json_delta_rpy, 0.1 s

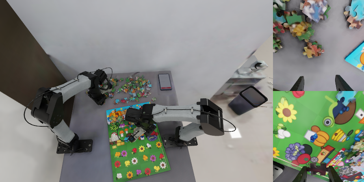R 61 -103 64, 0 0 -100, 75 66 1, 36. L 261 176 60, -2 4 -100, -72 -69 -1, 51. Camera -163 -49 876, 51 -2 -86, -5 -100 -1

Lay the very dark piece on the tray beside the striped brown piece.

{"right": {"position": {"x": -2.1, "y": 3.2, "z": -6.4}, "rotation": {"roll": -0.1, "pitch": 0.2, "yaw": -0.1}, "grip": 0.35}, "left": {"position": {"x": 2.4, "y": -1.0, "z": -7.4}, "rotation": {"roll": 0.1, "pitch": 0.2, "yaw": 2.8}, "grip": 0.57}}
